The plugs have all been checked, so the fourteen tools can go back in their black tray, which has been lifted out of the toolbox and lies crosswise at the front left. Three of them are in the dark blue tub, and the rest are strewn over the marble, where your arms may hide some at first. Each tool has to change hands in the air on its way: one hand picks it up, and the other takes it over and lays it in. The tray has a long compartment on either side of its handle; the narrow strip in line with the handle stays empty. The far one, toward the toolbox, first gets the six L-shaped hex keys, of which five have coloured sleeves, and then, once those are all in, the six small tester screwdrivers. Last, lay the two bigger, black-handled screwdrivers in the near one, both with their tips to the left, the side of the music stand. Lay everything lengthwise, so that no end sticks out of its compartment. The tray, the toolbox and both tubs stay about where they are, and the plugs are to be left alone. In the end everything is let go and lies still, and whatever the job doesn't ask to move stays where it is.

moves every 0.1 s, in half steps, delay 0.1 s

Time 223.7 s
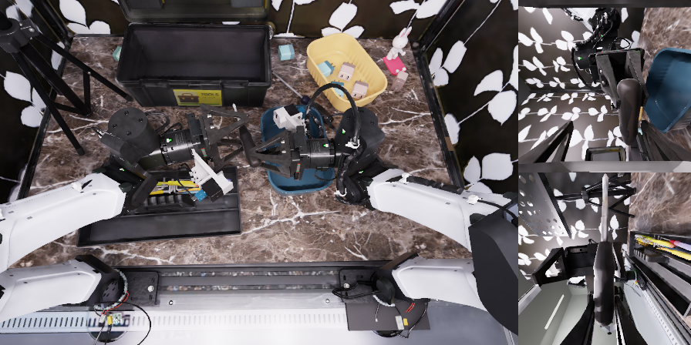C567 R501621310400504496505599491026 L500615320597500526500600501092

R492444509519504510490 L508492512
R495450507517504509490 L506494509
R497466504513504507490 L503498507
R498484502507502503490 L501502504
R500494502
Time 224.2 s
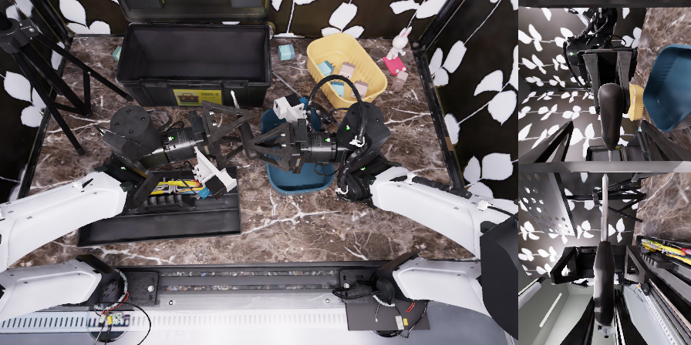C567 R500615311400501498501600498026 L501613321596500528500600501092

hold
hold
hold
hold
hold
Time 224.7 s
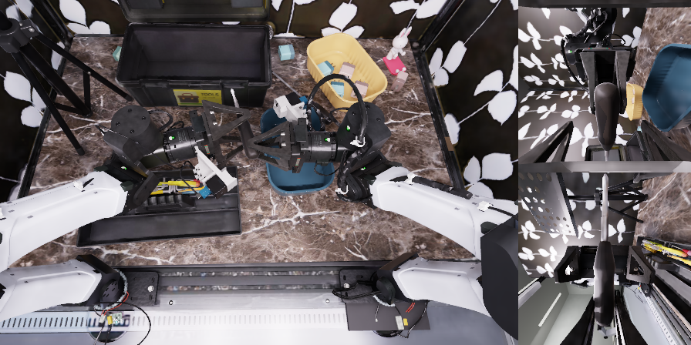C567 R500614311400500499501600499026 L501614321596500529500600500092

hold
hold
L500500498500500500460
L500500498500500500460
L500500498502500500460
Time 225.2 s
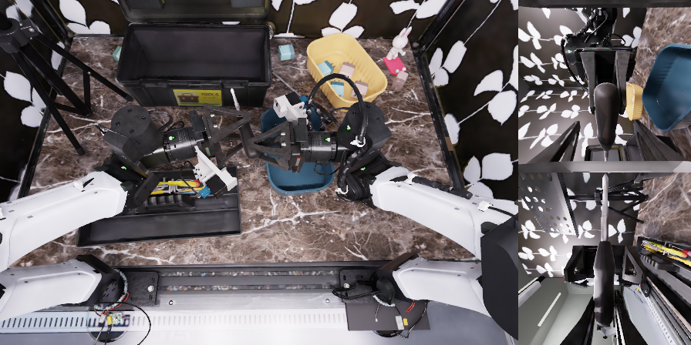C567 R500614311400500499500600500026 L501614321596500528500600500064

L500500500502500500460
L498500500502500500460
L498500500500500500474
L498500500500500500475
L498500500500500500475
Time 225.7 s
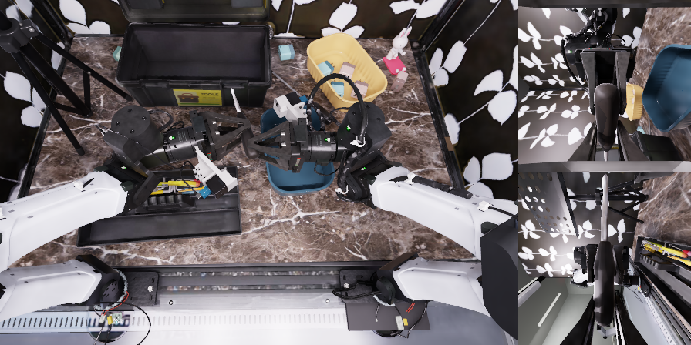C567 R500614311400500499500600500026 L501614321596500528500600500026

R500502500498500500522
R500502500498500500522
R500502500498500500519
R500504500
R500506498
R500506498
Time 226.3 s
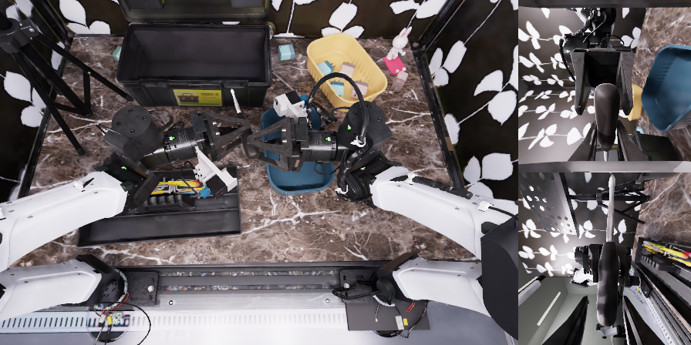C567 R500613311400500499500600501046 L501614321596500528500600499026

R522514504500502498500 L476510489498496502490
R545522511503502496500 L451526480493494505490
R545524509503502494500 L447528478493494507490
R554534514512504490500 L440530472486490512490
R555540519519504485500 L439534466479488516490
R552542518519504485500 L444540465476488518490
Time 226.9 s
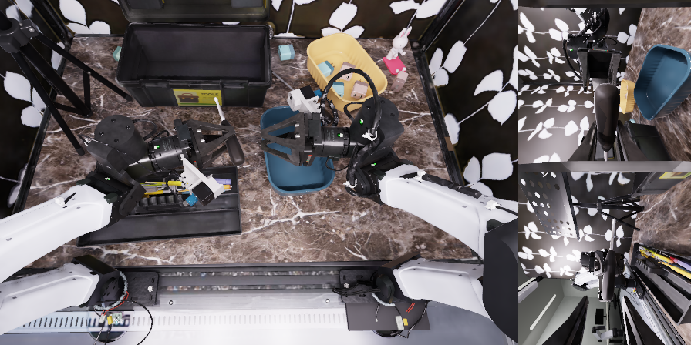C567 R507615316400502503502600506046 L493617318594505534497600495026

R553546531522506482500 L440548464472484521490
R552542534526506481500 L434562463463480525490
R545532531523504484500 L441562468465482524490
R546538535524504482500 L438564464463480525490
R545546539522504480500 L434574461458480529490
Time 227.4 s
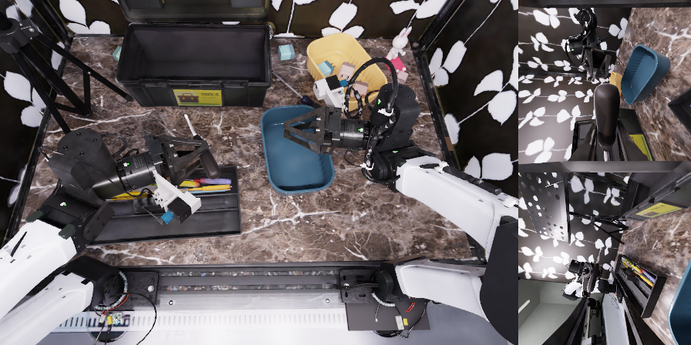C567 R518620325401510513513597522046 L481619311589517543490598482026

R540544534518502483500 L442564464463482523490
R543550539518504481500 L440558460463482523490
R543554539520504479500 L439554458463482525490
R538546536516504481500 L446540463469484523490
R541548540518504479500 L443536459469484523490
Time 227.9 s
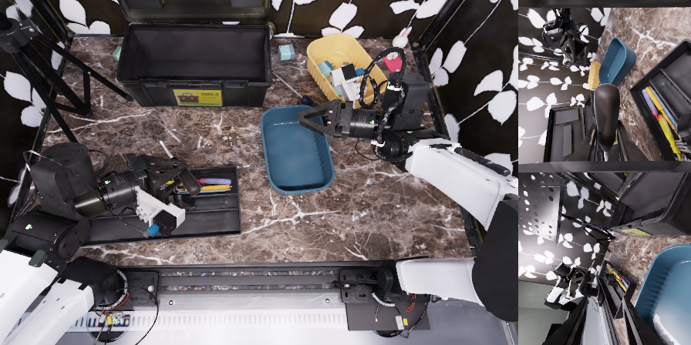C567 R527625334404518521525589537046 L469628305578538549481590460026

R544552547521506477500 L440542454465484522490
R539550542516506481500 L447538459468486520490
R540554544519508477500 L445540455465484522490
R542554547521508474500 L444542451463484523490
R548554556526510470500 L436542449461478525490
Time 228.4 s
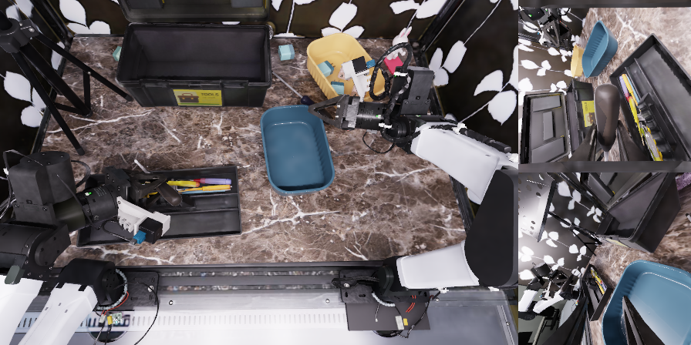C567 R535630344408526529538579549046 L457634300565556551477579443026

R550556558526510468500 L436542449458478527490
R545556551527510466500 L443542448456478528490
R540554548527510464500 L446540451454478528490
R536552544527508464500 L450540454454476528490
R536548544529508463500 L449538456454474528490
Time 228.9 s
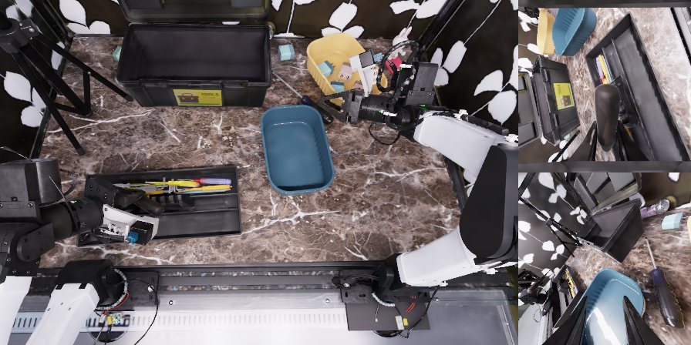C567 R543637355416536541554558560046 L446640293546577545477559423026

R536546544529508463500 L455536459454472528490
R535544541530510461500 L457532461454470528490
R533542539530508461500 L462530464454468528490
R530542536530508461500 L464526467454466528490
R525546529528506461500 L467524469456464528490
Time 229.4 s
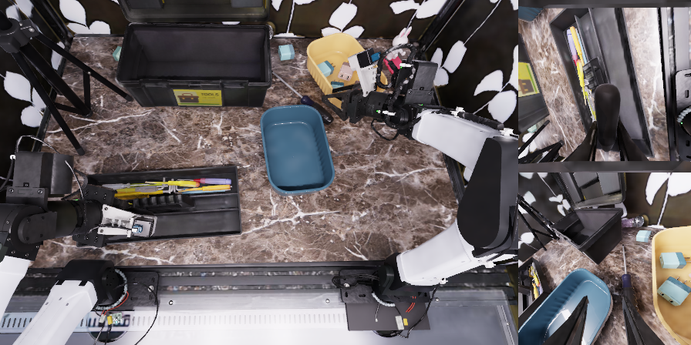C567 R549642363428544553568531567046 L438646288524593529483533407026

R522550523526506460500 L469522470456464528490
R518556512522506461500 L475522473458464531490
R507560503517506465500 L480520476458464531490
R498558498507502475500 L487520481469472523490
R497552495501502486500 L488516486481480513490
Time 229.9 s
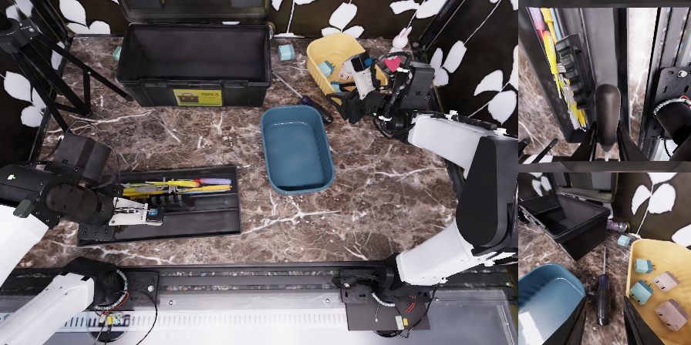C567 R553645367440547565574502567046 L435652286504600506497506400026

R499550494497500493500 L492514486491488506490
R496548487494500497500 L494510487493494503490
R495550485492500498500 L496516481493496503490
R495548485492500498500 L494522477491498502490
R494550487490500500500 L495524475491498502490
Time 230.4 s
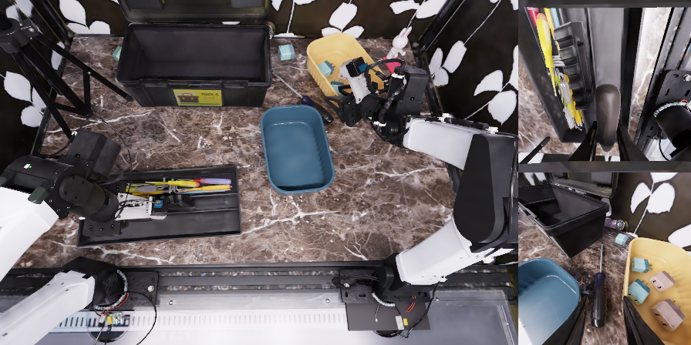C567 R554648368443547567575496566046 L434654287500600504504504400026

R493546484490498500500 L496516477491500502490
R493542484490498500500 L497510481491500502490
R493538484490498500500 L497506481492500500490
R493538484490498500500 L498506479492500500490
R493538482490498500500 L498506479491502502490
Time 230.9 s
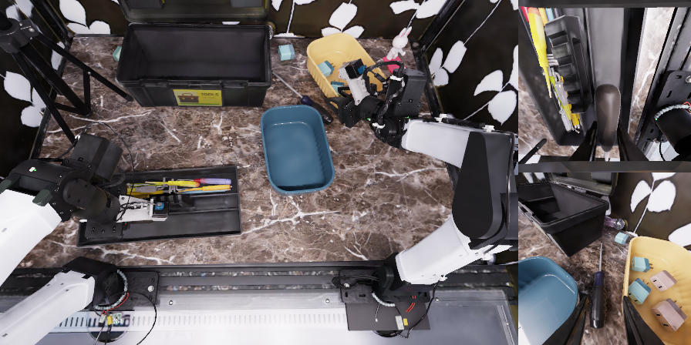C567 R554650368443547568575495566046 L434655287500600504505504400026

R493538482490498500500 L498506477491502502490
R493532484490498500500 L496506479491500502490
R494518491494500501500 L495504483492500500490
R497506495 L496502487
R498504498 L499500494
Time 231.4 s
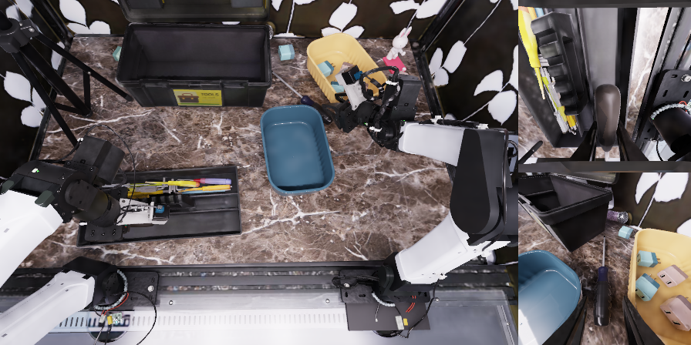C567 R553654366443550565574498567046 L434656285499600501504501400026

hold
hold
hold
hold
R497526507 L503530507500498500490
R493554515 L504558513500496500490
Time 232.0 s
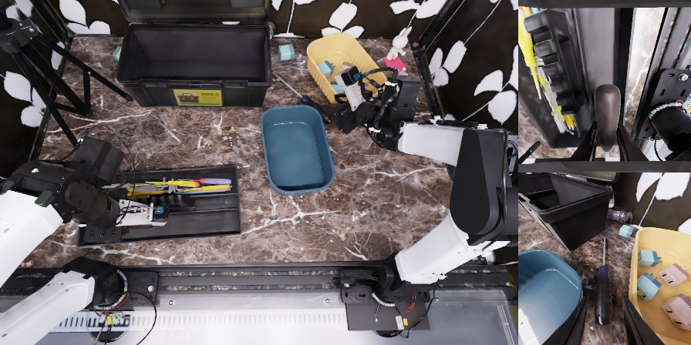C567 R553655366443550565574498567046 L433657284499600500504500400026

R493552513 L504554513
R497548506 L505552517507496497490
R501532504506500501500 L506550520511496496490
R501526506508500500500 L504544513509496498490
R501528504 L504532511507496497490
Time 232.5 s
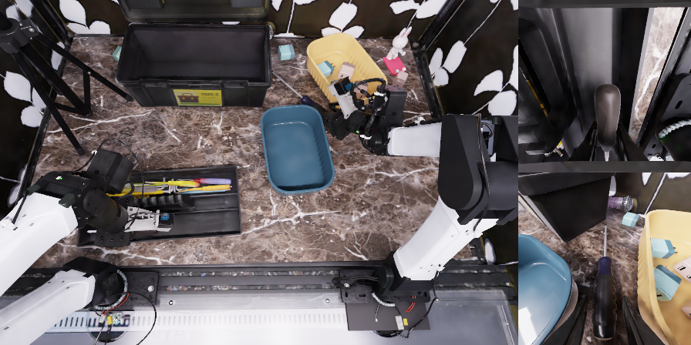C567 R552666367443552564575500567046 L433668282498600497505497400026

R501520504 L505518515509496498490
R501512504506500501500 L504512511507498497490
R501510504 L504508509
R500508502 L504504509
R500504502 L502502509
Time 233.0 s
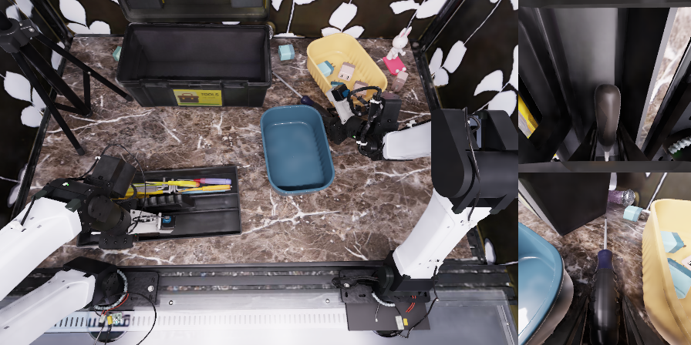C567 R552671367443551565575499567046 L433671283499600499505499400026

L503502507
L503502507
L503502505
L504500503
L502500500
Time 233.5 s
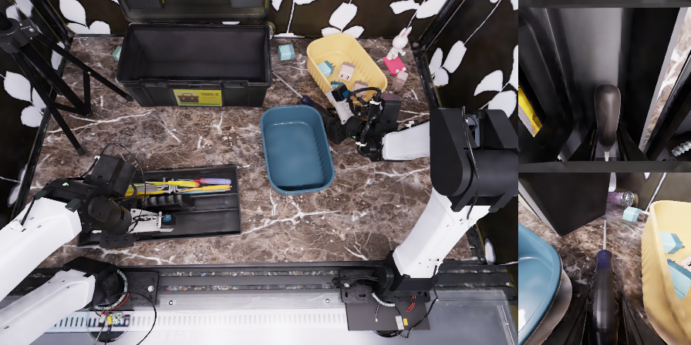C567 R552671367443550565575498566046 L433671284499600500505500400026

hold
hold
hold
hold
R500500498500500500460 L500500500500500500514
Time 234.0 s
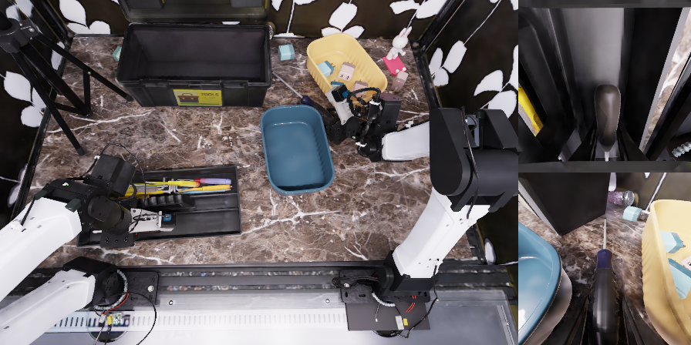C567 R552671367443550565575498566046 L433671284500600500506500400026

R500500498500500500460 L500500500500500500509
R502500500500500500466 L500500500500500500507
R502500500500500500466
R502500500500500500466
hold
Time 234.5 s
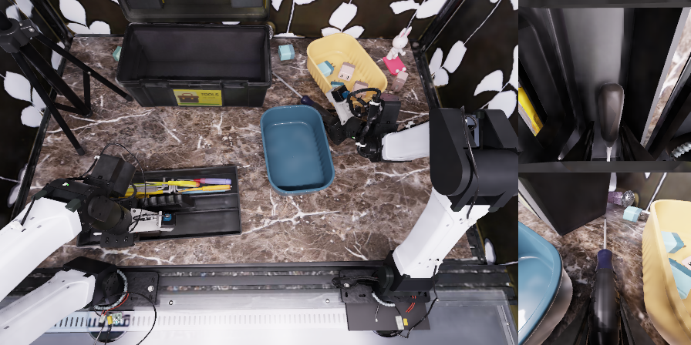C567 R552671367443550565575498567035 L433671284500600500506500400034

hold
R505474493 L499472496
R511448486 L497442493
R519408475 L500402498
R522370468 L505378505
R525356474508498500490 L515400505504502501500
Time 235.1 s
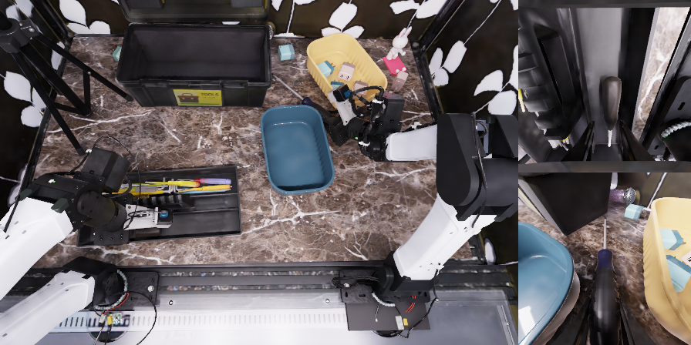C567 R553666364444553564575501566035 L434662285500600503506503400034

R521368474506496499490 L526430501510504500500
R515392474 L531456500515506499500
R512398472495494505490 L535458509523504496540
R508390467492494511490 L539456522531502496540
R504388468491492513490 L540458526533502496540
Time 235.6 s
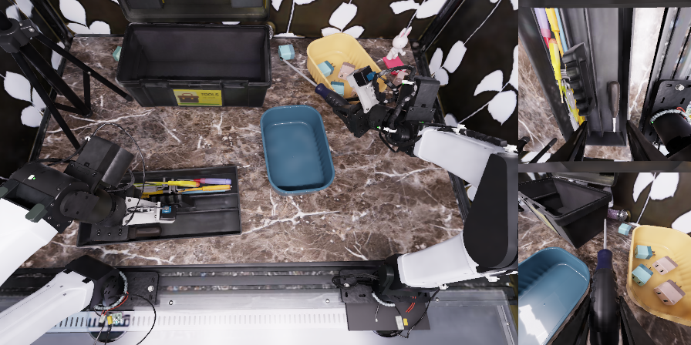C567 R557647359444553563576502565035 L441650286504599511500511401063

R490390455486490518490 L545458531538500495521
R478398443479488523490 L551454540542498494511
R476416443479490523490 L545458541538498493500
R463424436474490528490 L552454547543496490500
R454432430472492531490 L560450550547498487500
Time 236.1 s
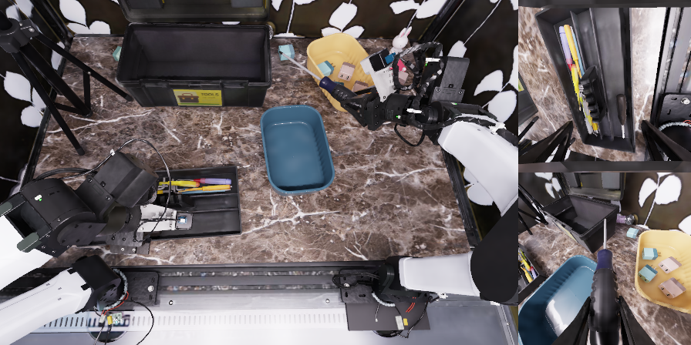C567 R556633352437555555572517567035 L450646287508596526493527404093

R458438441479492526490 L552452547543498488500
R448440439479492526490 L558448550543496486500
R435442437478490530490 L561444554548496485500
R441444446483490527490 L558448548541498486500
R438448443480490529490 L562446550544498484500
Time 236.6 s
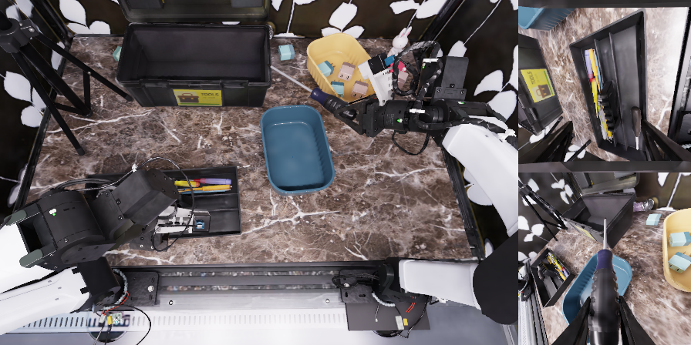C567 R549629342428555543567540562035 L460642291514589544489545412093

R433458436476492530490 L565442553548498483500
R439464444481492527490 L560444548544498484500
R434468439478492530490 L562442548546500482500
R434464443476492532490 L564440551548500481500
R444464453483492527490 L555448543542500484500
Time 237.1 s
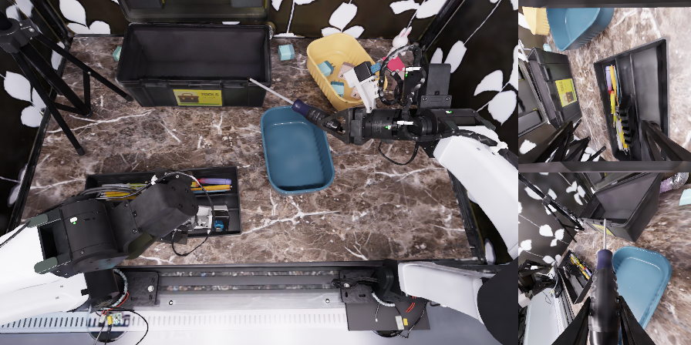C567 R538628332420551531559560555035 L470637296520578560488562423093

R441458456482492531490 L555450543544502484500
R437456455479492535490 L555448545548504485500
R430456452474490540490 L561442544554506484500
R428452452472490541490 L563436545558506483500
R434444461472490541490 L558430546561506481500
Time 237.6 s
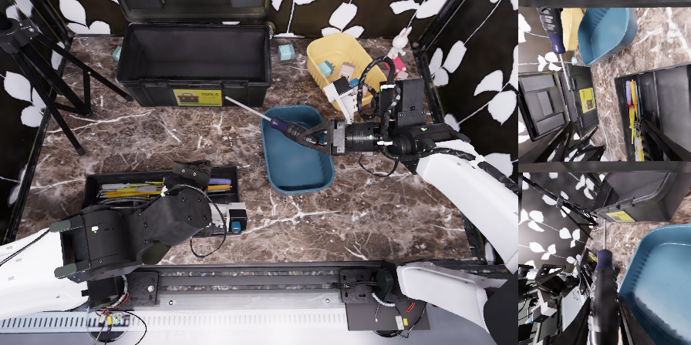C567 R526629323411542519546579541035 L480633301529561573488578439093

R439438466471490543490 L555426545561506479500
R444432473473490544490 L549422542561506477500
R448434474471490543490 L548418538561508477500
R451432478471488543490 L549410540560508475500
R455432481471488543490 L549402542560508473500
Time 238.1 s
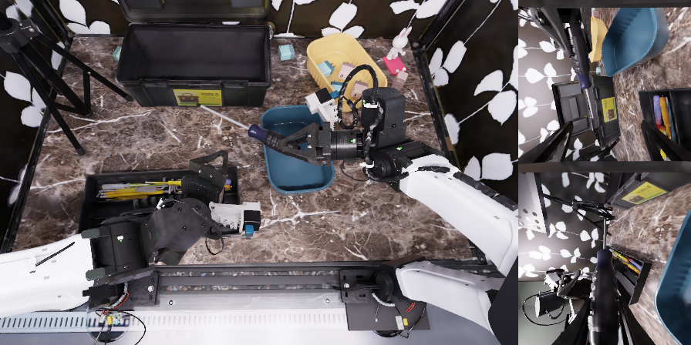C567 R515626317404525508526595519035 L489629307539537585488593465093

R454436485472488541490 L544400547561508471500
R456436484476490540490 L534406547556506472500
R464436487485492534490 L523414537548506474500
R473440491499494526490 L515422527535504476500
R480446496509496518490 L508436522526502479500
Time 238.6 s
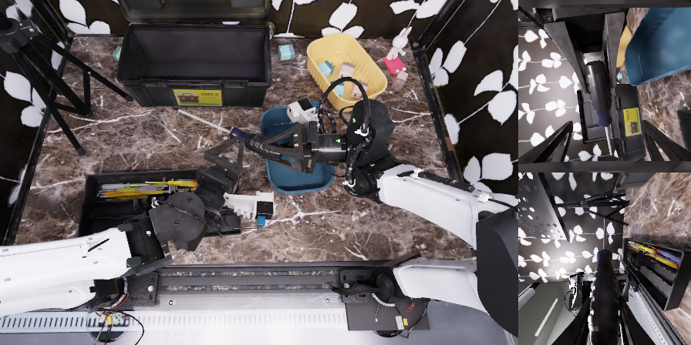C567 R507623315400507500507600494035 L496623314546512588491599491093

R480452496514498513490 L506446522518500481500
R478458498513500509490 L506454522513498486500
R475456501513502507490 L506450523510498488500
R475452503513502507490 L509442526510498488500
R480452508515504507490 L508444522509498487500
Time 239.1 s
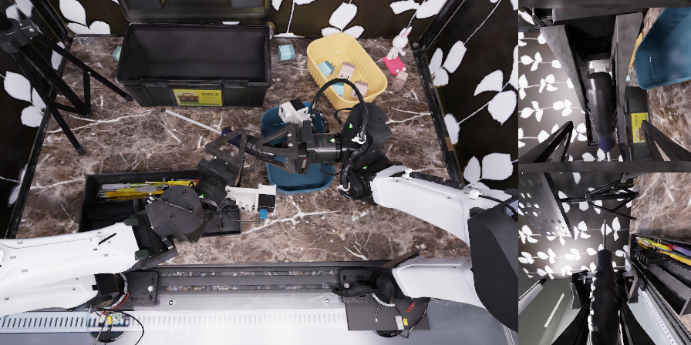C567 R504620312400503496503600493035 L498620317547506588495600496093

R488458512515506507490 L506454513508498489500
R494464511513506505490 L502468509508498491500
R494464511513506505490 L500470508506498491500
R494464509513504505490 L500470508506496491500
R494462509515504507490 L498468508508496491500
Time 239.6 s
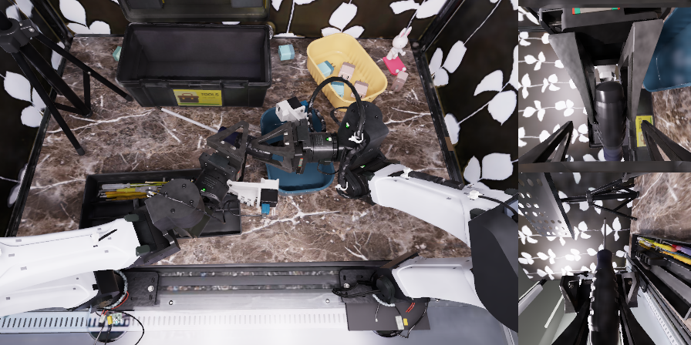C567 R502619313400503497503600493035 L499618318548504588497600497093

R497464507515504507490 L498470508506496491500
R500474502513502505490 L497474507505496493500
R500480500509500504490 L497482506503496494500
R500484498507500503490 L497490504
R500492498
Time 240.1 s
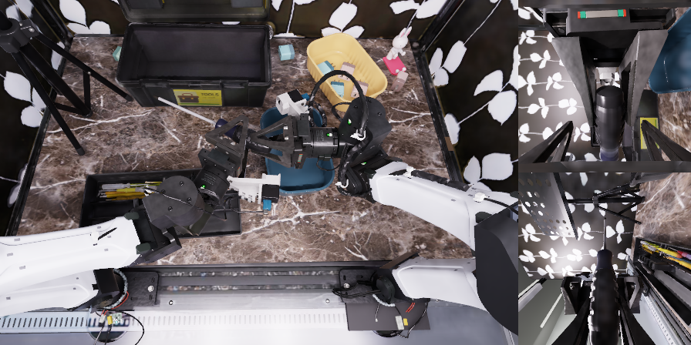C567 R502615314400501499501600498035 L499614319547500588500600500093

hold
hold
hold
hold
hold
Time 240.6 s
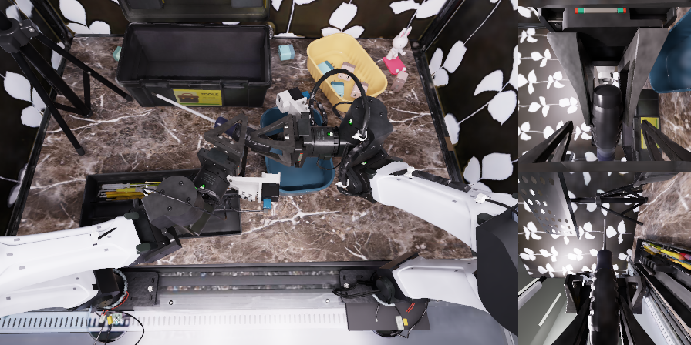C567 R502614314400500499500600500035 L499613320547500588501600500093

R500504500 L500502498500502500460
R500504500 L500502498500502502460
L500502498500502502460
R500504500 L500502498500500500460
R500504500 L500502500500500500460
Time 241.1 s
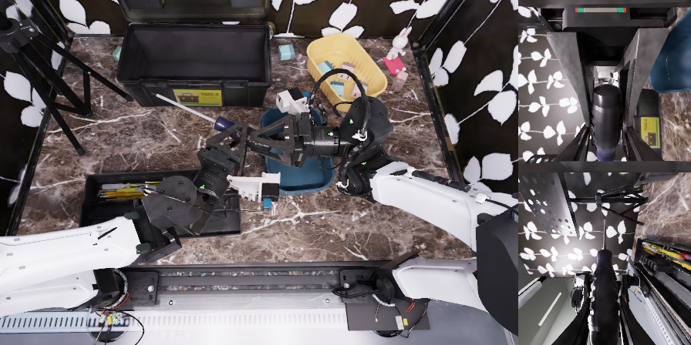C567 R502614314400500499500600500035 L499613320547500588501600500040

R500504500 L500502500500500500465
R500504500 L500502498500500500465
L500502500500500500465
R500504500498500500522
R500504500498500500522
R500504500498500500520
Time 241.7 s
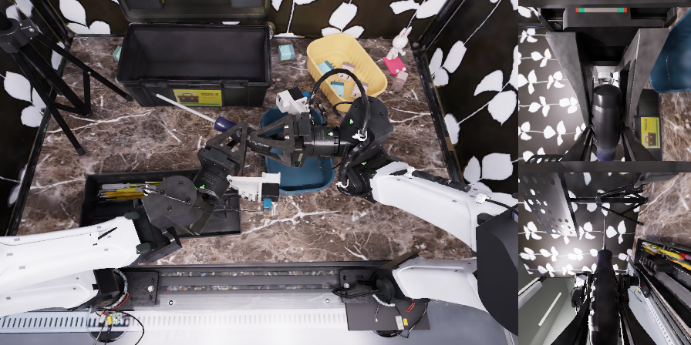C567 R502613314400500499500600500045 L499613320547500588500600500036

R500508500
R500508500
R500508500
R500508500
R521514496499500496500 L484518479496500501490
R542518494501502496500 L469536459489498504490
R544516492 L467536459487498502490
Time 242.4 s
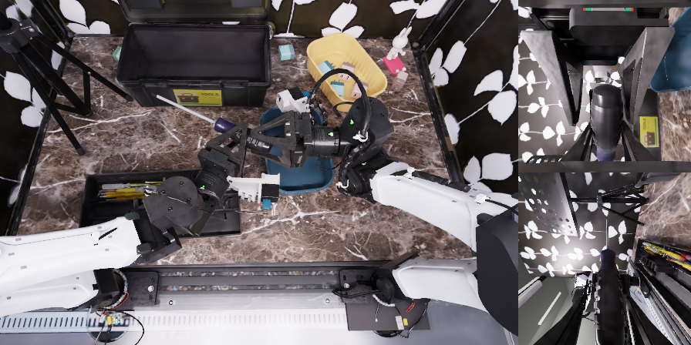C567 R502614313400500499500600500056 L498616319546501589499600499036

R556510492516506493500 L465534450475496501490
R565504488529506487500 L459544447462492507490
R553506488525504488500 L465542459466492508490
R552512483525504486500 L463550458459490511490
R554522482522506482500 L461558458454488516490
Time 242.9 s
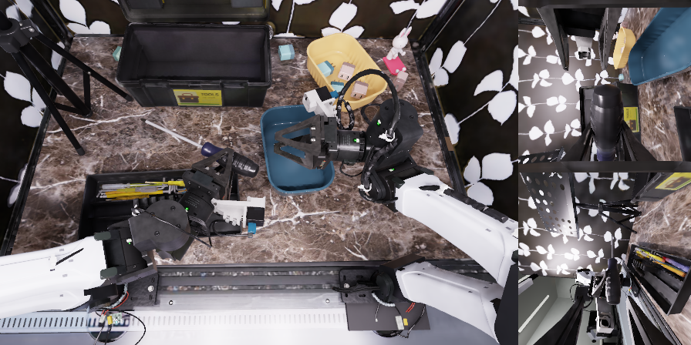C567 R513613313400504506504599512056 L492621309546515588497599485036

R561522479526508479500 L459554449448488517490
R565514480531508477500 L455548449444486514490
R557514478531506475500 L452556454442484517490
R555510480531506475500 L452562454441484519490
R551504479533506476500 L454564453441486521490
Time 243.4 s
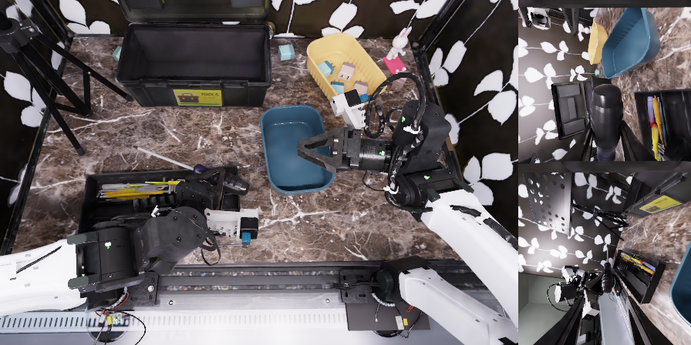C567 R524615311402514516518594529056 L487628301539544581491589456036

R548504481533506476500 L458562453439488521490
R544504482534506474500 L462560454439488519490
R543504486534506474500 L464554456439488519490
R541502486534506472500 L463548458439488519490
R539500487534508472500 L465544461440488517490
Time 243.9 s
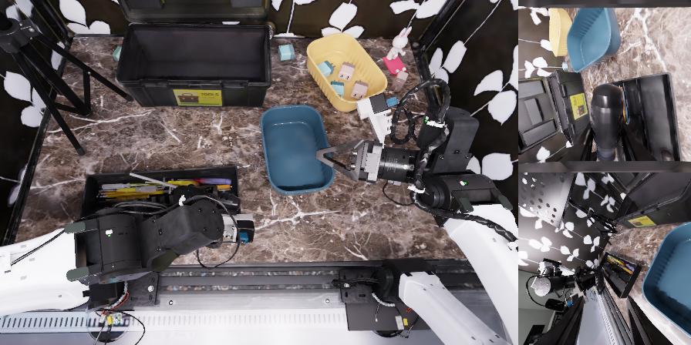C567 R533615308406524526534582547056 L482638295528572563486568428036

R535500486534508472500 L469540459440490517490
R535498488534506472500 L471538460440490517490
R534498492532506470500 L473534460439492519490
R532498494532506470500 L473532460440492517490
R530498492532506470500 L473528458438492517490
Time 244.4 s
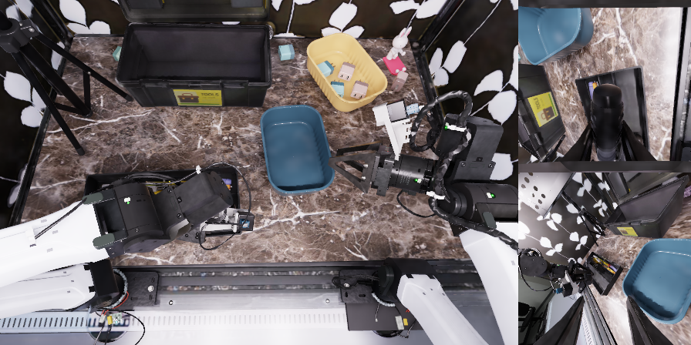C567 R540615307413533537549563560056 L479645292517591537487539409036

R530498492532506470500 L473526458437492519490
R530496493531506467500 L476522457437494519490
R527496495531506467500 L478518457437496519490
R527498497531506467500 L479516459435498518490
R527498497531506467500 L480514464435498518490
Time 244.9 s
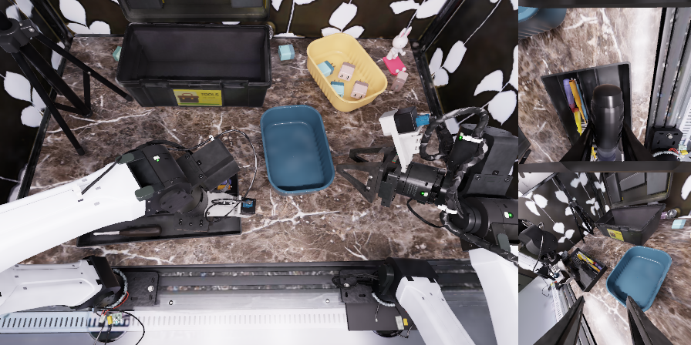C567 R544615305422540547561538569056 L477650290507600506494506400036

R525500499526506468500 L482514466451500513490
R520500500521504474500 L484510466466502510490
R518500499517504477500 L482506464477504506490
R514500501512502482500 L484504468480504506490
R511498496514502480500 L481508470482502507490
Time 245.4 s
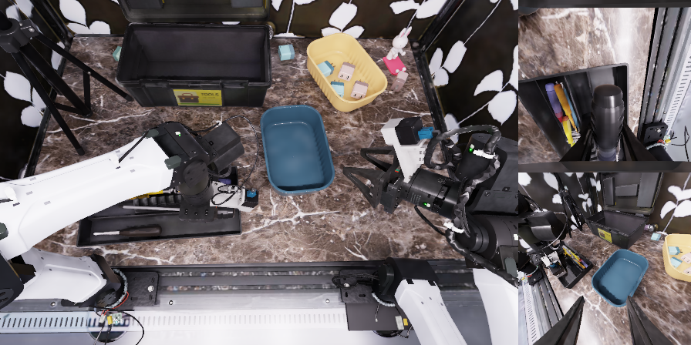C567 R548615305431544557569515571056 L478654291505599489495489401036

R507496493516502479500 L479514470482502507490
R504496491518500479500 L477516469484502507490
R503498494511500484500 L475514469484502509490
R506502499506502491500 L477508469484502509490
R504502501 L479504470484502507490
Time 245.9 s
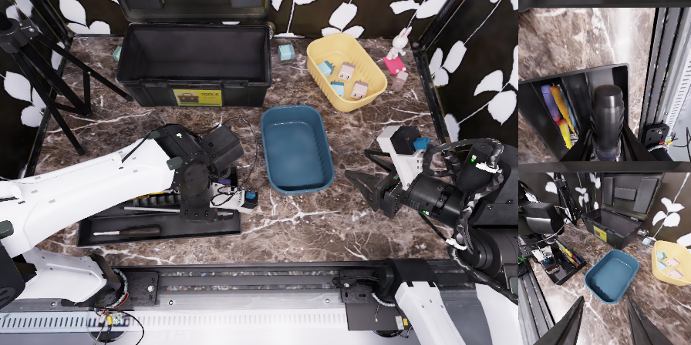C567 R549614304436546562570501572056 L478656290505599488495488401036

L479504470484502509490
L477504469484502509490
L477504469484502509490
L477502471486502510490
L480500476488500508490
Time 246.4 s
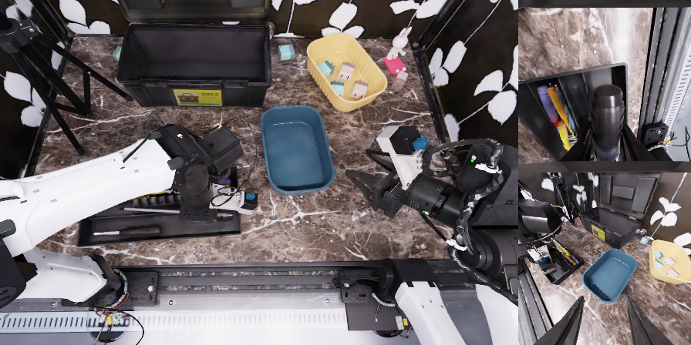C567 R550615305438546563571499571056 L477656289504599486494486401036

L487500483493500507490
L492500490
L496500497
hold
hold
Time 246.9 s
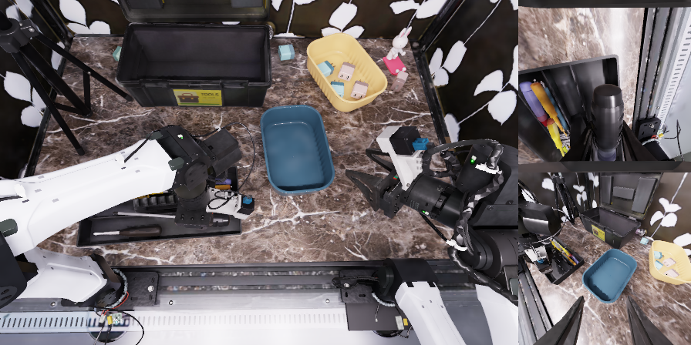C567 R550614305437546563571499571056 L475656287501598481495481402036

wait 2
L505522507500496500490
L508540512500492500490
L512550514500490500490
L513536517503490496490
L513528515505492495490
